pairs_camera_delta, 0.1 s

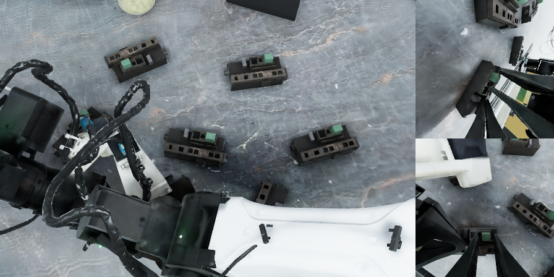R -81 84 671, -29 -15 95, 87 -46 19, 27. L -119 109 670, 71 38 59, 67 -11 -74, 0. Camera 701, 1 -37 -93

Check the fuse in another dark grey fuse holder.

R: position x=+0 y=+0 z=+0 rotation rx=+0.0 ry=+0.1 rz=-0.1 grip=-7 | L: position x=-18 y=+18 z=+15 rotation rx=-2.1 ry=-6.3 rz=+1.7
